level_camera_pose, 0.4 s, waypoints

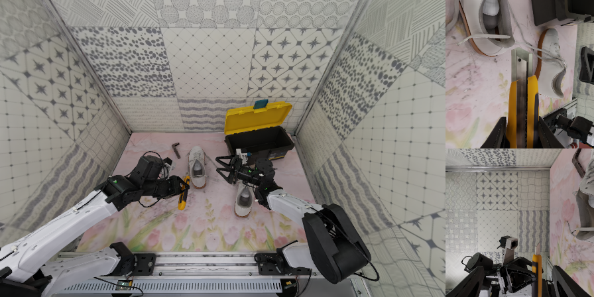R -10 553 361, -92 2 38, 1 100 -2, 78. L -154 596 278, 56 76 33, 80 -60 1, 33. Camera 800, 0 78 63, 100 -1 0
R497638340408502538501600498078 L461649319556576533580440501033

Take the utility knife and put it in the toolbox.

R498638340408502538501600498078 L472641335582545536548413499000
